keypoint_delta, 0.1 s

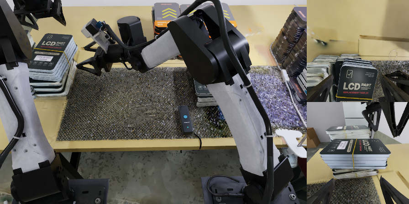R -221 433 512, -98 19 9, 9 1 100, 84. L -333 368 594, 11 94 33, 99 -13 5, 88. Camera 547, 0 80 60, 100 0 0

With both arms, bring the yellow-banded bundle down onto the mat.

R501503500498500497501502506 L500499500502501500493500500
